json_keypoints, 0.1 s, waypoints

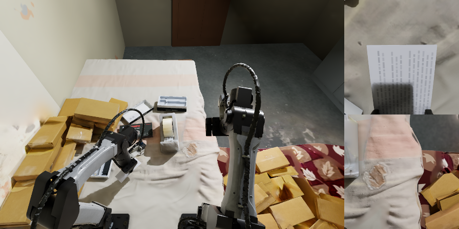R 276 -256 310, 49 -1 -87, 0 -100 2, 93. L 210 133 81, -1 0 -100, -64 -76 1, 39. Camera -94 -64 849, 63 -1 -78, 0 -100 1
{"right": {"points": [217.2, -254.9, 414.1, 276.0, -199.9, 308.7, 276.6, -313.0, 310.7]}, "left": {"points": [211.3, 133.1, 201.2, 190.8, 110.3, 81.5, 228.9, 155.5, 81.0]}}

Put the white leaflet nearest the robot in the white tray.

{"right": {"points": [217.2, -254.8, 414.2, 276.0, -199.8, 308.7, 276.5, -313.0, 310.8]}, "left": {"points": [277.6, 246.3, 208.3, 270.4, 217.6, 88.5, 282.5, 273.6, 88.0]}}
